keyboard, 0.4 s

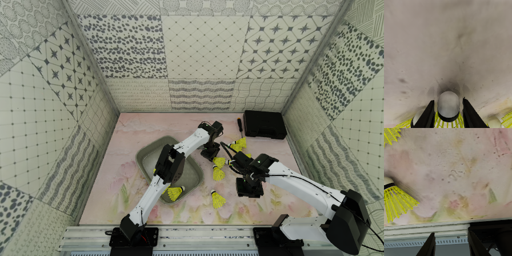R 232 767 250, -2 100 -8, 100 1 -9, 40. L 119 857 484, 24 97 -7, 59 -9 80, 33. Camera 878, 0 77 63, 100 0 0

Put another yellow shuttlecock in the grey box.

L> a1 f1 s1 x1
